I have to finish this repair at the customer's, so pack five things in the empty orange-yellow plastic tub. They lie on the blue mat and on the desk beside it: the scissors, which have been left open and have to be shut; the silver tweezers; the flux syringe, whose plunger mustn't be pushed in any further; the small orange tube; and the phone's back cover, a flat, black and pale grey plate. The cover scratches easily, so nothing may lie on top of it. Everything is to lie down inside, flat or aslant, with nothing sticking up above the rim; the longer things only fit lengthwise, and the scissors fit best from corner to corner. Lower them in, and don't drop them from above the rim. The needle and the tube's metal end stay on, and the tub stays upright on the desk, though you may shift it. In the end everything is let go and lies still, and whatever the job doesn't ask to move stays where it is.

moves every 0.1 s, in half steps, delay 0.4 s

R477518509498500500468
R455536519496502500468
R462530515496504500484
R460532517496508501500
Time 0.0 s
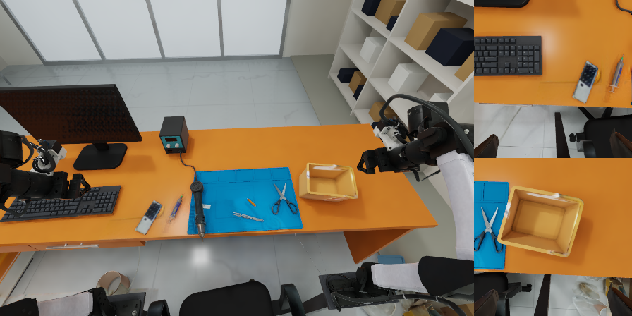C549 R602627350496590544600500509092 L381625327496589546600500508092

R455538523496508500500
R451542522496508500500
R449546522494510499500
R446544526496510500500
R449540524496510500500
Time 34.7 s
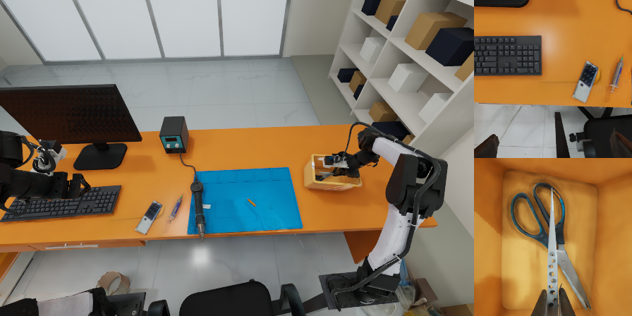C549 R603689387464592517506484598008 L381625327496589546600500508092

R487540494488502503493
R487538492490500503493
R489536495490500503493
R489534493490500503493
R491528495492500501493
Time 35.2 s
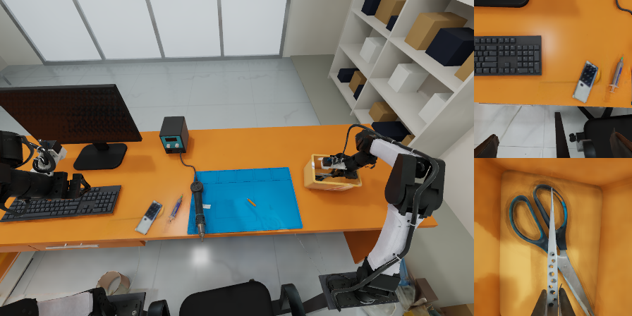C549 R602691387464592517506484598008 L381625327496589546600500508092

R494514497
R496504500
hold
hold
hold
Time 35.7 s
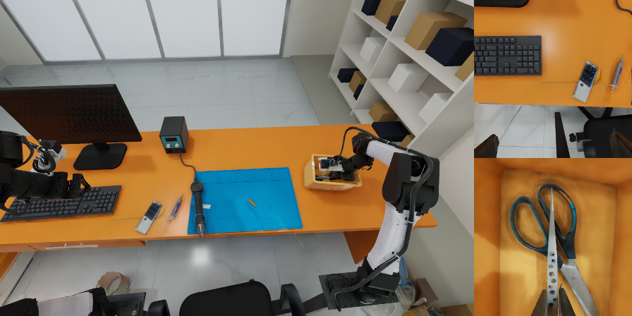C549 R600695386463592513506488599008 L381625327496589546600500508092

hold
hold
hold
R500500500500500500514
R500500500500500502513
R500500498500500502509
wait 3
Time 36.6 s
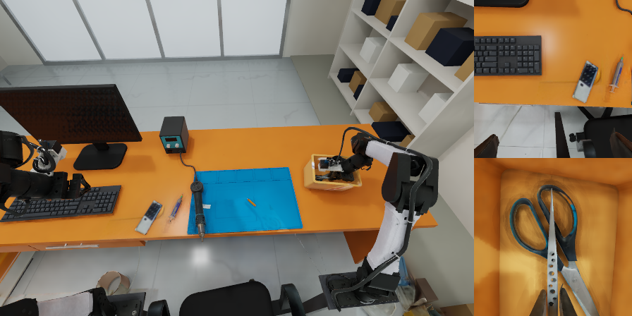C549 R600695386464592513506488599020 L381625327496589546600500508092

R499470512504500500500
R497442522508500501500
R498426532514500500500
R497402542516500500500
R494388535514500500500
R493376537516500500500
R494398532514500500500
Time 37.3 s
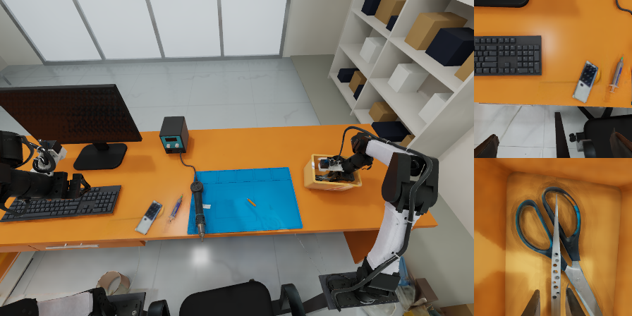C549 R600693387464592513506489599020 L381625327496589546600500508092

R487400527514500500500
R477396521512500499500
R471390521512502499500
R453416508510508499500
R437446490506516501500
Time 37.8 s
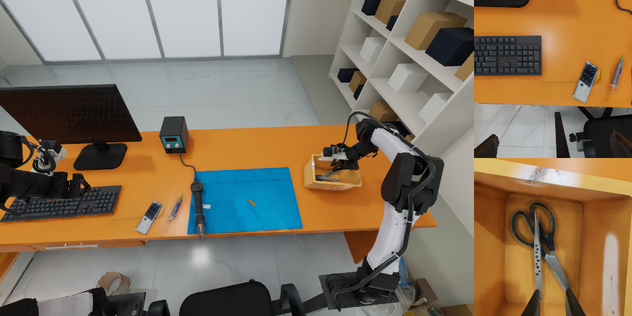C549 R600678390463592513506488599020 L381625327496589546600500508092

R427462473500520500500
R426462465500524500514 L515516508500502500460
R428462465500526498514 L533532514498504500460
R434468464498526498507 L540544515498506500473
R432470463498528500500 L547550514498504500491
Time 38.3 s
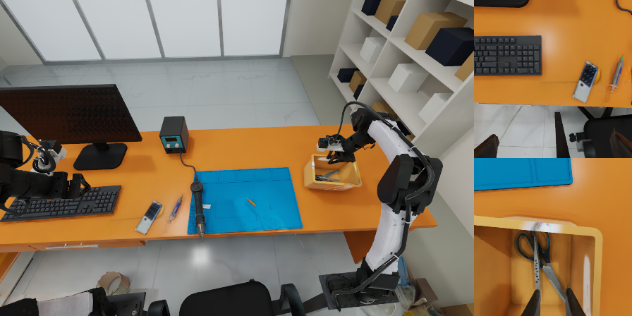C549 R589670389463592513509489599020 L381625327496589546600500508092

R432472463498530500500 L549552514498502502495
R434472466498528500500 L549552514498502502500
R433472468500530500500 L546554516498500502500
R433474472502530498500 L548556516498500502500
R437472472502530498500 L547554514498500502500
